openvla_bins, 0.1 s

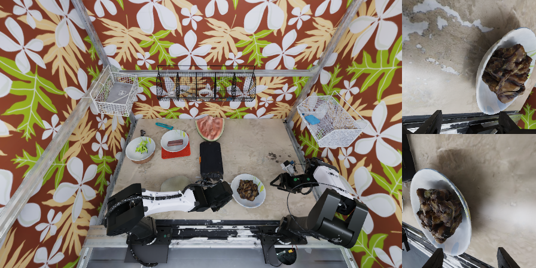R 373 256 814, -57 38 73, 80 45 39, 53. L 119 304 784, 53 26 81, 68 -70 -22, 53. Camera 904, -1 -63 -78

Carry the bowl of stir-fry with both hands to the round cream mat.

129 129 128 127 128 128 145 129 129 127 128 128 128 146
